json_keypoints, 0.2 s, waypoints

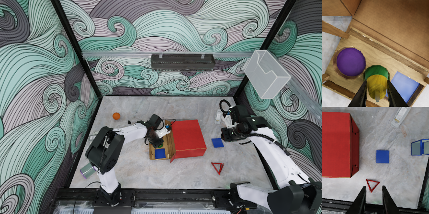R 260 -269 201, 34 4 -94, 13 -99 0, 27. L 301 86 47, 19 -27 -94, -81 -58 0, 34. Camera -122 68 884, 65 1 -76, 1 -100 0
{"right": {"points": [218.6, -274.5, 313.5, 256.6, -246.2, 200.8, 262.8, -292.6, 201.0]}, "left": {"points": [277.8, 118.2, 160.3, 279.2, 70.4, 46.9, 323.0, 101.9, 47.0]}}

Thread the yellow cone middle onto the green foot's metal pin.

{"right": {"points": [218.8, -274.4, 313.3, 256.6, -245.7, 200.5, 263.0, -293.0, 200.7]}, "left": {"points": [277.7, 119.8, 158.5, 280.7, 72.1, 45.7, 320.5, 100.7, 45.3]}}
